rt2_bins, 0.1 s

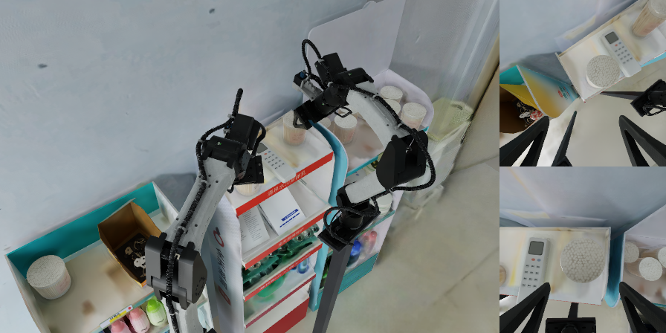R 252 -364 248, 55 -1 -83, -1 -100 0, 94. L 202 -22 286, 43 -33 -84, -60 -80 0, 94. Camera -357 443 1097, 50 -47 -73, -69 -73 0

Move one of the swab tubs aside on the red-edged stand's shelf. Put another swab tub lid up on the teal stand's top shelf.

0 128 128 128 128 128 128 0 129 116 123 128 127 124 0
